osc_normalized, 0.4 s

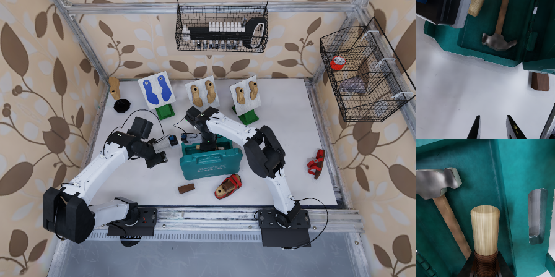R 298 -4 64, 2 -1 -100, 100 -6 3, 20. L 217 176 131, 13 -39 -91, -92 -40 4, 27. Camera -122 -27 947, 47 3 -88, 1 -100 -2

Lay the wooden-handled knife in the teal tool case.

[0.007, 0.001, -0.139, -0.065, 0.027, 0.017, 1.00, -0.001, -0.003, 0.001, -0.004, 0.001, -0.001, 0.44]
